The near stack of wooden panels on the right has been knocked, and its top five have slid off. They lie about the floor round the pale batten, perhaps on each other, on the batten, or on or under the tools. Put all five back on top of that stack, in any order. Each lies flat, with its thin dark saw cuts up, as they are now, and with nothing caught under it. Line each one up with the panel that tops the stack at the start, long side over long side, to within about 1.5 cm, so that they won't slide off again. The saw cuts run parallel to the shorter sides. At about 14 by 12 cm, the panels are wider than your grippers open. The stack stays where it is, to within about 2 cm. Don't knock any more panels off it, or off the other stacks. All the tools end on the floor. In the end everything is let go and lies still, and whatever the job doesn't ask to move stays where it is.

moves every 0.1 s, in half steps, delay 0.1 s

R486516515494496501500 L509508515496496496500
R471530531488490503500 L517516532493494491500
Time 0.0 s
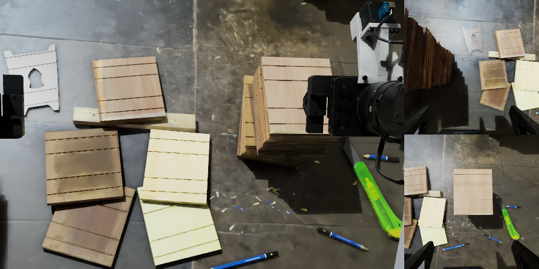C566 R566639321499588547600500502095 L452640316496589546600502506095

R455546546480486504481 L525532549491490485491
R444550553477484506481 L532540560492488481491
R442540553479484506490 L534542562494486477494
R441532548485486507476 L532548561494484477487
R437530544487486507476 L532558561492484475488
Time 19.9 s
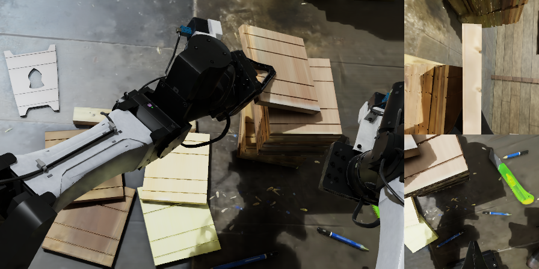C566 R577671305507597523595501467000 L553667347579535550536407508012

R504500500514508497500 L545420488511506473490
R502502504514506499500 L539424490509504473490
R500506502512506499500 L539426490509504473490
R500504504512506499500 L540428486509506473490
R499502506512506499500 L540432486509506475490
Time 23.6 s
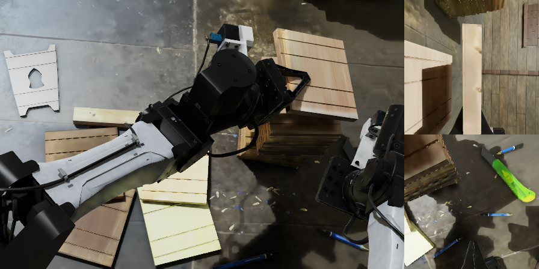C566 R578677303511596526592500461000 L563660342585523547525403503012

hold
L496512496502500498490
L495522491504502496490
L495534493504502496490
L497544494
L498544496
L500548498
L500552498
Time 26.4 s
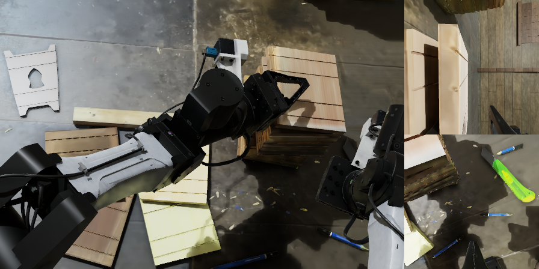C566 R578677303511596526592501461000 L563668342587519545522402500044

L493500493498498558500
L481496488501498552500
L467494485501500546500
L451496485501496534500
L445490488502492522500
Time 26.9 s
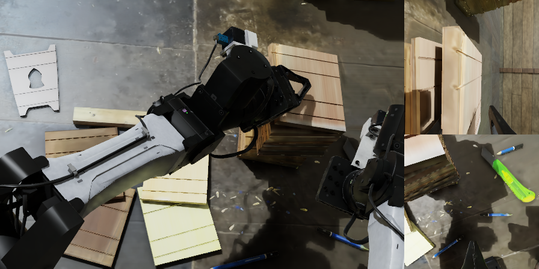C566 R578677303511596526592501461000 L563670342579542545546411502045

L451486489503492514500
L452490493503490512500
L458488498503488508500
L462488498503488508500
L462484498503488506500
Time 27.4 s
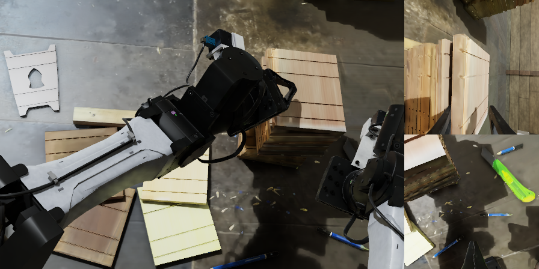C566 R578677303511596526592500461000 L556670340575547547551414504045

L464484500501488506500
L466484501502488504500
L466484501502486504500
L472484499502488504500
L480482498502492502500
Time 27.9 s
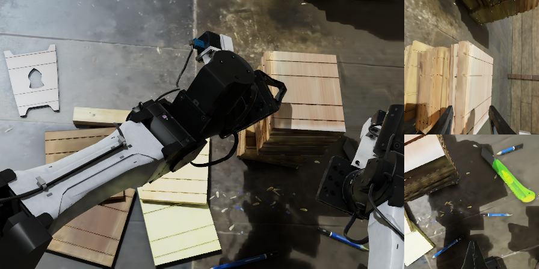C566 R578677303511596526592501461000 L552671340572548551552415507045

L484480498502494502500
L484482498502494502500
L484482498502494502500
L486482499502496502500
L488484497
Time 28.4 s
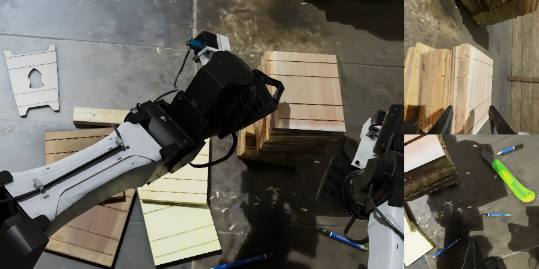C566 R578677303511596526592501461000 L552669341571547552552415506045

L490494497
L494506497
L496512498
L498512498
L500508500
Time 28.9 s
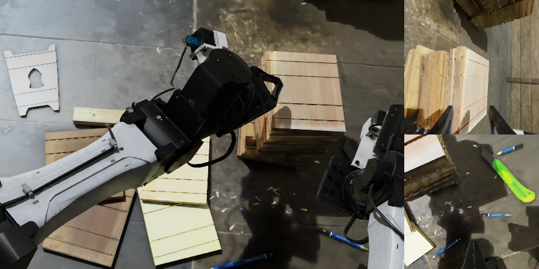C566 R578677303511596526592501461000 L551667340570547553552415507045

L500506500
L502504500
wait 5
L490498501500496498500
L480492500500492496500
L466474501503486492500
L457442504505482486500
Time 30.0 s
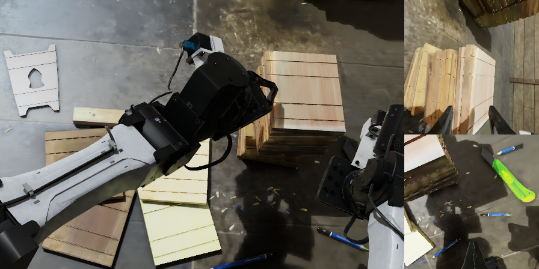C566 R578677303511596526592501461000 L548671339568551553555417510045

R471494507502488502500 L444442515503482488500
R442488516501478506500 L433460523499484492500
R442486516501478506500 L443488522496488496500
R432486513499478508500 L440518514490490503500
R427490511497478510500 L440532502487494505500
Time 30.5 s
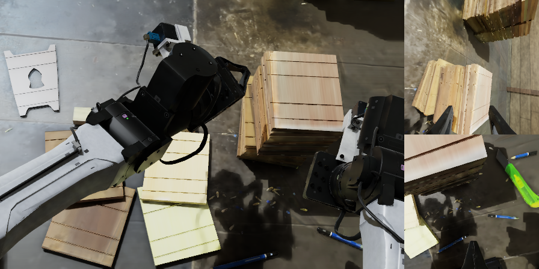C566 R572675305507596528596502471000 L537666344564548560551415514045

R417492510495474512500 L436528500485496505500
R413494505493476513500 L428524497487498505500
R411494503491476513500 L428520495490502503500
R409496501489476513500 L433524487489504505500
R409500503488478515500 L434524481491506505500
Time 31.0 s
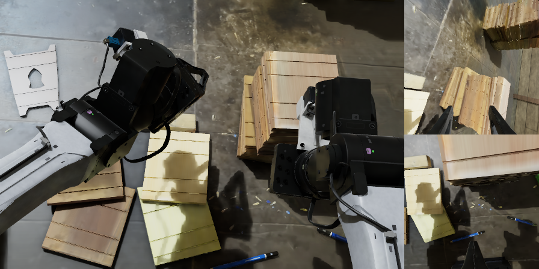C566 R554673308495597524600507493000 L520675346557557559555420525045

R409504503486482515500 L436524477491508505500
R411508503486484515500 L436524474494508503500
R412516511485488513500 L437522472496510504500
R416524520485490513500 L435522467498512504500
R417528524487494513500 L439520468498514504500
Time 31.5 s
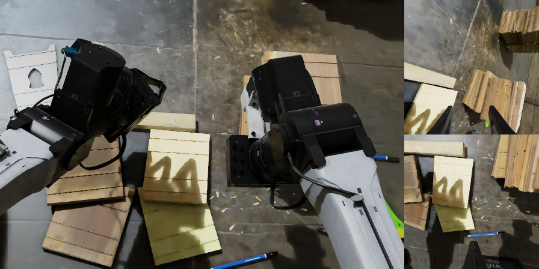C566 R537675310486598513599513506000 L504682342554563556558424529045

R420534532490496515500 L439518464502514504500
R424538539494500518500 L441520462504516504500
R425540545496500518500 L444520458506516503500
R425544547496500518500 L446520460512516503505
R425548547498500518500 L448518461516516506505
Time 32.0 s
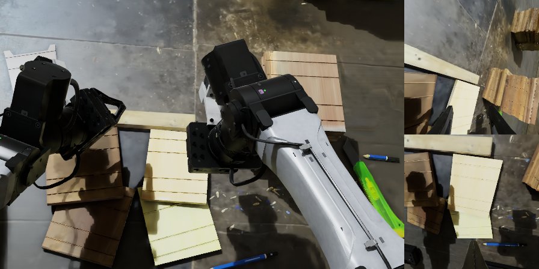C566 R525683315480598505598519507000 L490689336553566553562427528046

R427548545500500518500 L449516465520518506500
R426552541500500520500 L451514469521516506500
R424556539500500520500 L451518471523514508500
R426556535500498520500 L455520471523512508500
R431556527502498520500 L460518476523510508500
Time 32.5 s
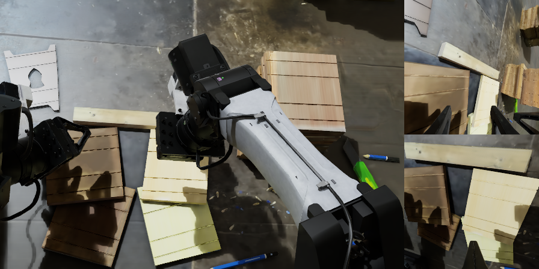C566 R512695323471596502596528507000 L475697327550566556569430520049

R438550520502498518500 L466512482521508508500
R446544513502498516500 L475506489520508506500
R455544506499498514500 L480502494518506506500
R470534499497498510500 L492496497516506502500
R476532496497498508500 L496496498512506501500
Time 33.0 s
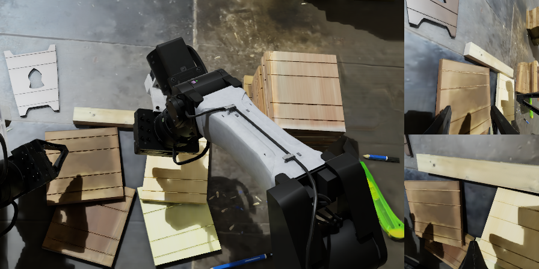C566 R504701328464593504593535509000 L467702324547565560573433516049

R481532490497498508500 L498496500510504499500
R481534488495498506500 L496498500510504499500
R483536486493496505500 L496502496508504499500
R483534486496496504500 L498502496506504501500
R483532486496496504500 L498500498506504501500
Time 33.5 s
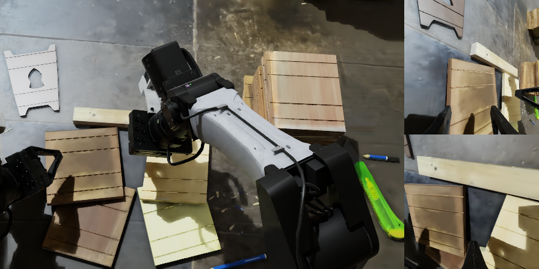C566 R501705329461592504592538509000 L465705322545564562574434514049

R483532486496498504500 L498500498506502501500
R487528487496498504500
R491524485
R494520483 L504494504504502498500
R494518483 L504492504504502498500
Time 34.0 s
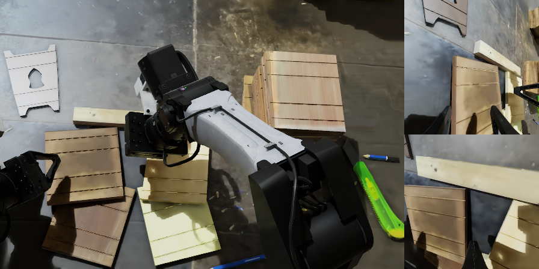C566 R500707329460592504591539510000 L464706322545564562575435513049

R496518483494498501500 L504494502
R496518483494498501500 L502496500
R497516486
R497510490
R498504496
